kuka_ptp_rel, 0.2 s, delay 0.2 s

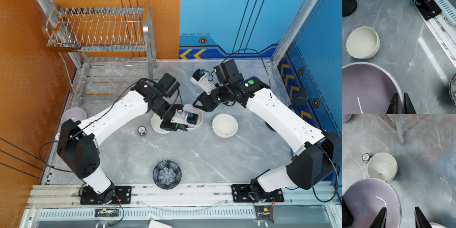R joints 29 85 78 -48 -20 -11, 307 -70 215, 32 55 -77, 75 -64 -15, 35. L joints -42 96 84 -58 34 69, 211 -16 180, -17 -61 -77, -90 42 -14, 8. Camera -134 35 862, 51 0 -86, -1 -100 -1

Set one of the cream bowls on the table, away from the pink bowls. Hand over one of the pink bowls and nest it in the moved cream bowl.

R: PTP_REL {A1 1.24, A2 -0.49, A3 -4.46, A4 3.79, A5 1.09, A6 0.70}
R: GRIP(36.2)
L: PTP_REL {A1 0.00, A2 0.00, A3 0.00, A4 -0.12, A5 0.02, A6 0.00}
L: GRIP(0.0)
